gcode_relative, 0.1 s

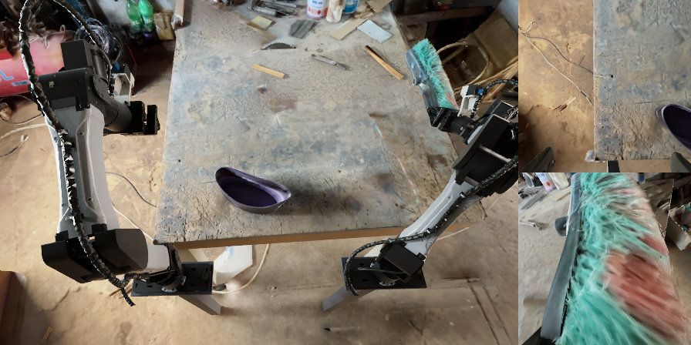R 475 -548 85, 89 13 -44, 0 -96 -27, 78. L 277 319 298, 44 -2 -90, 0 -100 2, 93. Camera -160 45 839, 50 0 -87, -3 -100 -1

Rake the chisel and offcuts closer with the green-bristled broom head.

T1 G91 G1 X16.8 Y-11.7 Z-9.6 A-0.1 B0.8 C0.4 S36.9
